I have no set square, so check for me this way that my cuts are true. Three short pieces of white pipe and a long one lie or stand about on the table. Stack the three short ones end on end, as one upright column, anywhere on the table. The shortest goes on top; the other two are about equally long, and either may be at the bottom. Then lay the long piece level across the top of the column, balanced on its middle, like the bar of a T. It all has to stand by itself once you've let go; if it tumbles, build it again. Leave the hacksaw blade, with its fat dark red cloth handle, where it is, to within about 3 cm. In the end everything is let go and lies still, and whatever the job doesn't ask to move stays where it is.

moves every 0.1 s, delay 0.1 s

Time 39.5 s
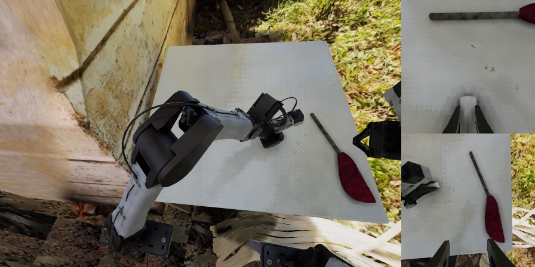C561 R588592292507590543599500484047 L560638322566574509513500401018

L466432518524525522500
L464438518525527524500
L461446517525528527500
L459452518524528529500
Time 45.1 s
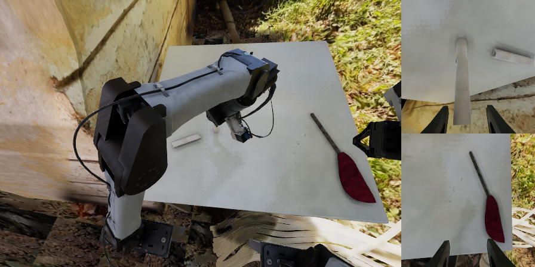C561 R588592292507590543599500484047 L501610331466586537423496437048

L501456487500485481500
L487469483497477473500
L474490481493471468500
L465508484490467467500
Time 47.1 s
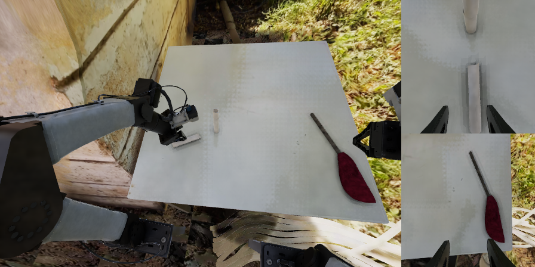C561 R588592292507590543599500484047 L474629323544587521531507405048

L505509495494499496500
L504510495494499496500
L504507496495499497500
L502504497497499498500
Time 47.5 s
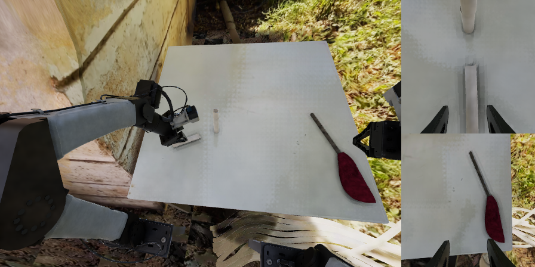C561 R588592292507590543599500484047 L475631323545587518532503405048

L502502499
hold
hold
hold
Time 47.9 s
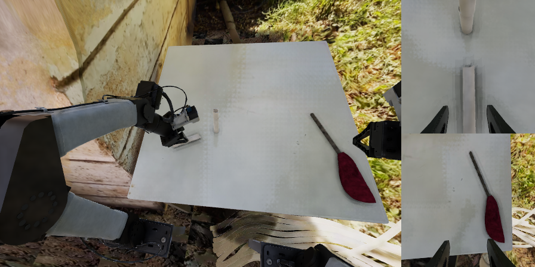C561 R588592292507590543599500484047 L475632322547587517532501405048

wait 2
L499513498
L499525497
L500527495
L501520495
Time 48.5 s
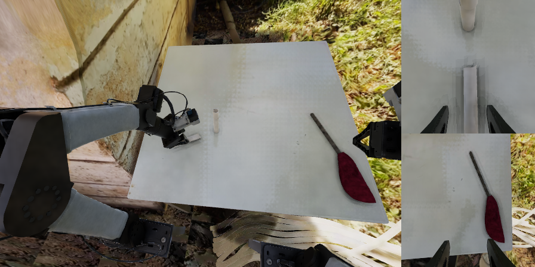C561 R588592292507590543599500484047 L475638322547587517532501405048

L502510499
L502506501
L501505500
L501504500
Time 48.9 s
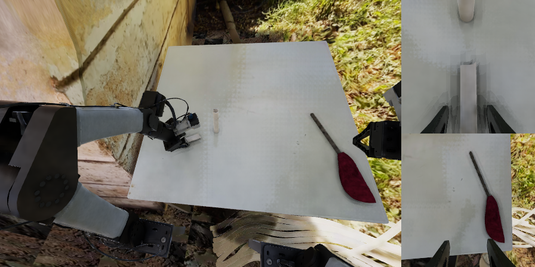C561 R588592292507590543599500484047 L475641322547587517533501406048

L501503499
hold
hold
hold
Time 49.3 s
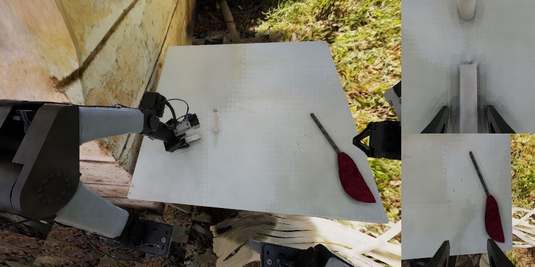C561 R588592292507590543599500484047 L475642322547587517533500406048

hold
L501500500500501500464
L501500500500501500465
L501500500501501500483
L500500500501501500495
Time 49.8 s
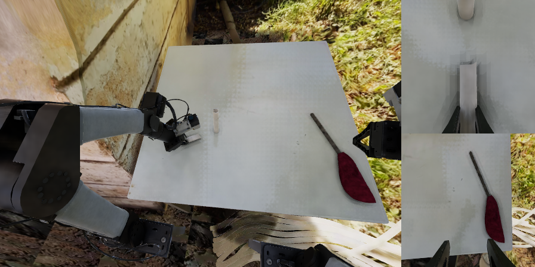C561 R588592292507590543599500484047 L476642322547587517533500406018

L500500500500501500495
L500500500500500500495
L500491500500500500505
L500482500
L502462501501502500500
L504443506504503500500
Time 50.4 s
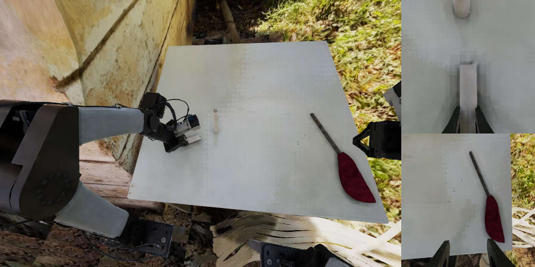C561 R588592292507590543599500484047 L475641319546588512533496406018

L511422514509505499500
L515411517512506498500
L522410513511507498500
L526412509510507498500
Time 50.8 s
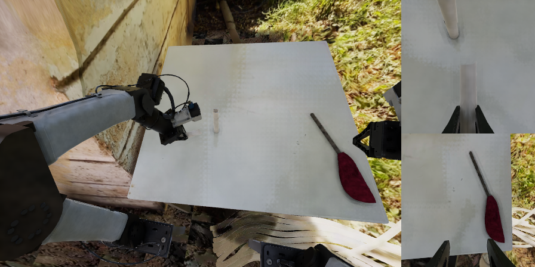C561 R588592292507590543599500484047 L478622318546588508529494404018

L536419506509507498500
L543424505509506498500
L545452510507504498500
L544481517505501498500
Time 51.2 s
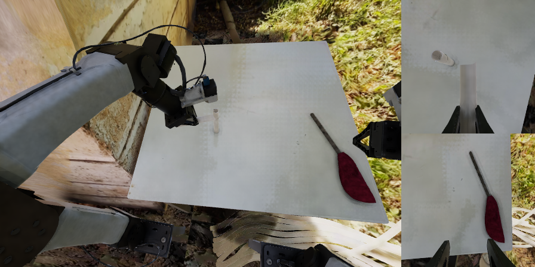C561 R588592292507590543599500484047 L493596317550586508516500401018

L530510520
L518519522500498501500
L507511521502497501500
L503505517503498500500
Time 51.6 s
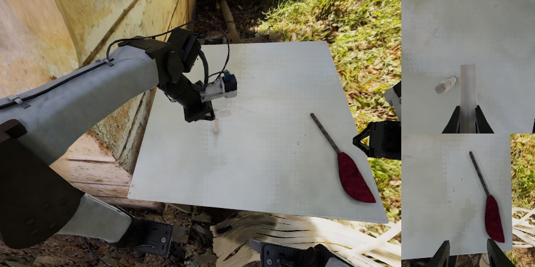C561 R588592292507590543599500484047 L501604322549587505515498401018

L501497513503498500500
L500494510503498500500
L500493509503498500500
L500492509503498499500
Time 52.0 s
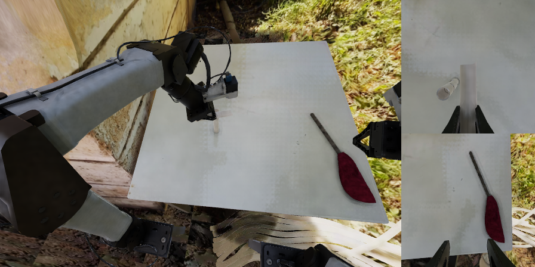C561 R588592292507590543599500484047 L502605323549587506515498401018

L500492508503498499500
L500492508503498499500
L500492508503498500500
L500492507
L499495504
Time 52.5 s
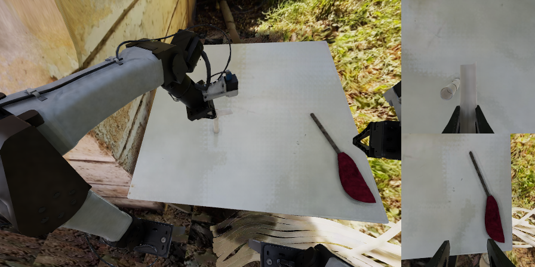C561 R588592292507590543599500484047 L502604324549587508516500401018

L499499501
hold
hold
L502500505
L504501511
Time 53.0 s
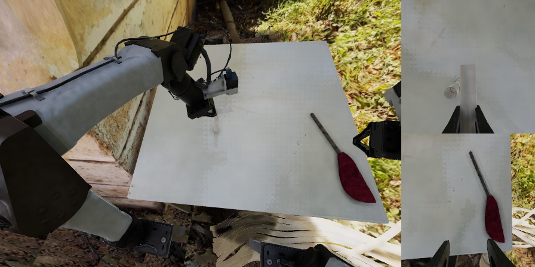C561 R588592292507590543599500484047 L502603325549587509516501401018

L506502516
L506505517
L504506513
L502507509
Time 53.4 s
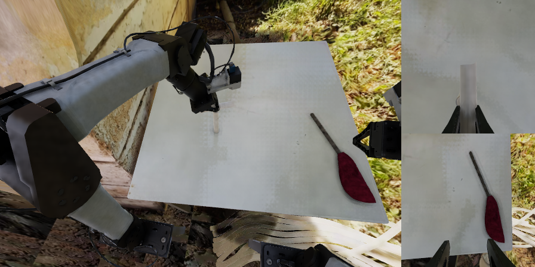C561 R588592292507590543599500484047 L505604331549587510516502401018

L500507505
L499507503
L499506502
L499506502
